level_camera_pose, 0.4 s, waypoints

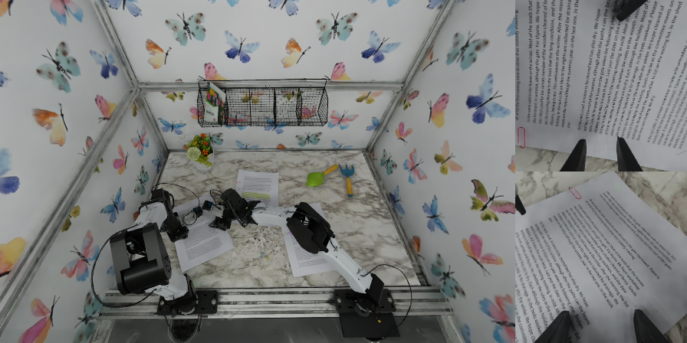R -195 875 438, -77 63 11, 13 -2 99, 60. L -302 843 357, 11 99 9, 60 1 -80, 29. Camera 890, 0 78 63, 100 0 0
R451719360423563511513498599060 L424711339511599509560501420029

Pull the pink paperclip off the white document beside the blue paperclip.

R454725359428569510514500599059 L412710350504600500550499413030
